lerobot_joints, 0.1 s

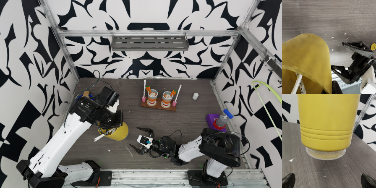R joints 67 97 23 68 3 -20, 171 78 135, 44 90 -9, 86 -38 35, 90. L joints -37 68 85 -81 8 -35, 180 150 264, 23 -33 -91, -6 -94 33, 4. Camera -151 59 883, 64 -1 -77, -1 -100 1
{"right_j1.pos": 66.8, "right_j2.pos": 97.4, "right_j3.pos": 23.4, "right_j4.pos": 68.3, "right_j5.pos": 2.8, "right_j6.pos": -19.8, "right_grip.pos": 99, "left_j1.pos": -36.6, "left_j2.pos": 68.5, "left_j3.pos": 84.6, "left_j4.pos": -81.2, "left_j5.pos": 7.8, "left_j6.pos": -34.6, "left_grip.pos": 5}

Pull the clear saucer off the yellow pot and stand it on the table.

{"right_j1.pos": 66.7, "right_j2.pos": 97.7, "right_j3.pos": 23.8, "right_j4.pos": 69.9, "right_j5.pos": 2.7, "right_j6.pos": -19.9, "right_grip.pos": 100, "left_j1.pos": -36.0, "left_j2.pos": 68.1, "left_j3.pos": 86.4, "left_j4.pos": -80.5, "left_j5.pos": 10.2, "left_j6.pos": -33.3, "left_grip.pos": 0}
